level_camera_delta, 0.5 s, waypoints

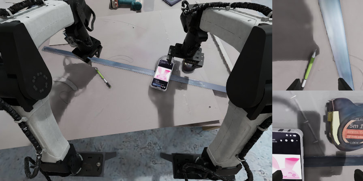R 194 497 342, 2 100 1, 96 -1 -29, 94. L -201 490 366, 0 100 3, 54 -2 84, 50. Camera 564, -1 92 40, 100 2 0

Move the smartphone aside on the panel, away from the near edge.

R435488483512506498501 L461502551497470500513
